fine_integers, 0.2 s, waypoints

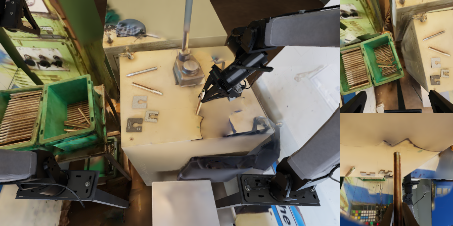R 248 -107 104, -25 68 -69, -94 -35 1, 13. L 273 346 309, 45 -4 -89, -2 -100 3, 92. Camera -77 -5 535, 53 1 -85, 2 -100 1
24841,-10709,10405,-20833,14561,8946,1311,27294,34621,30904,30234,-199,7174,9200

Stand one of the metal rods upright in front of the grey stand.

25292,-10803,9130,-21006,14517,8583,0,27288,34616,30912,30230,-199,7176,9200
